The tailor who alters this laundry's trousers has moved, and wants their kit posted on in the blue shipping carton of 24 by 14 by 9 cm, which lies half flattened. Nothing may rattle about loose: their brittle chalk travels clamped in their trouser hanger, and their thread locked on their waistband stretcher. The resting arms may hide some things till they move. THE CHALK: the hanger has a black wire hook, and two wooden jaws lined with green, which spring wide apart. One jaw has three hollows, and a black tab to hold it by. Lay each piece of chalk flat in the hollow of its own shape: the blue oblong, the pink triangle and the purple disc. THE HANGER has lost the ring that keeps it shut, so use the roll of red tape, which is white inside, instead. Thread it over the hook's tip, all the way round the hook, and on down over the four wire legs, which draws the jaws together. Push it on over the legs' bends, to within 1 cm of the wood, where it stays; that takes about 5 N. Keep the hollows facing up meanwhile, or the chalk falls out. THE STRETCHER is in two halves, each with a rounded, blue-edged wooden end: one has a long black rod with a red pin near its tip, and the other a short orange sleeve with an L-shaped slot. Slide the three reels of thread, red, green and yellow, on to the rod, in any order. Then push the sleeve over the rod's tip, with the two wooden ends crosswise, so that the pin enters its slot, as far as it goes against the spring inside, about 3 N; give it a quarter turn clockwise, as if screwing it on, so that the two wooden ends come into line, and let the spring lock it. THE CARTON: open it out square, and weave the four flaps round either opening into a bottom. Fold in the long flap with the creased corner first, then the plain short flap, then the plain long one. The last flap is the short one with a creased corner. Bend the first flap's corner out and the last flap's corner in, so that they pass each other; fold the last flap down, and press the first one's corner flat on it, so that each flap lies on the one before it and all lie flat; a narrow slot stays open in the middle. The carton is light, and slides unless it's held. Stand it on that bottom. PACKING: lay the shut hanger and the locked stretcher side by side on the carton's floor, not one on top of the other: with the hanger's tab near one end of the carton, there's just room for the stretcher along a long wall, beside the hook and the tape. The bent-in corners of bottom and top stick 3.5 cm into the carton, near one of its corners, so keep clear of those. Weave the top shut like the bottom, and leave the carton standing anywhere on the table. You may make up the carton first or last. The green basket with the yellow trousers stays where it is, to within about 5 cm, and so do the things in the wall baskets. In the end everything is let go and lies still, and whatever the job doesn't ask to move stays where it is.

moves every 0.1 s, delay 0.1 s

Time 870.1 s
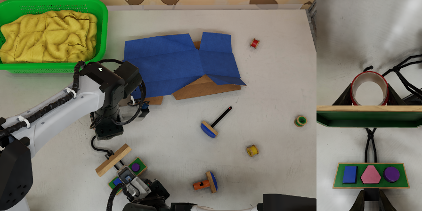C567 R481702279453567558574494567021 L462694313482598493533499406048

R488478498502499509490 L503507500
R488478498501499509490 L504507500
R488478498501499509490 L503506500
R489481498501500508490 L503504500
R490483499501500507490 L503502500
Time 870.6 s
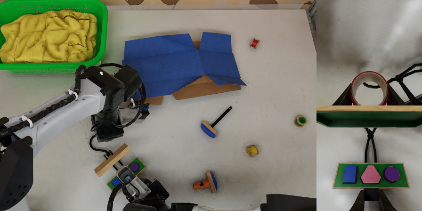C567 R480701279452566557574495567021 L461697312483598493533500406048

R490483499502500507490 L504502501
R490483499502500507490 L503502501
R490483500502500507490 L503502500
R490483499502500507490 L503501500
R490483499502500507490 L503501500
R490483500502500507490 L503501500
R490483500502500507490 L503501500
R490483500502500507490 L503501500
R490483500502500508490 L503501500
R490483500502500508490
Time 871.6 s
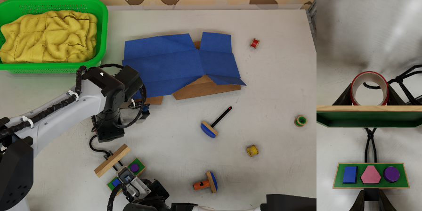C567 R480701278451566557573496568021 L462697312483598494534500406048

R492484500502501507490
R494488500502501505490 L498499500
R496490500501501503490 L497499499
R496490501501501503490 L498499499
R496490502502501503490 L498499500
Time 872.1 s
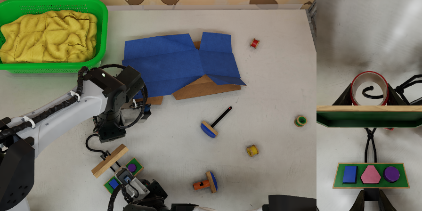C567 R478699278449564557573498568022 L463697313483598495534501406048

R496490502502501503490 L498499500
R496490502501501503490 L498499500
R496490502501501503490 L498499500
R496490502501501503490 L498499500
R496490501501501503490 L498499500
R496490502501501503490 L498499500
R496490502501501503490 L498499500
R496490502501501503490 L498499500
R496490502501501503490 L499499499
R496490501501501503490
R496491501501501503490
R497493502501501503490
R497494502
R497495501
R497494501
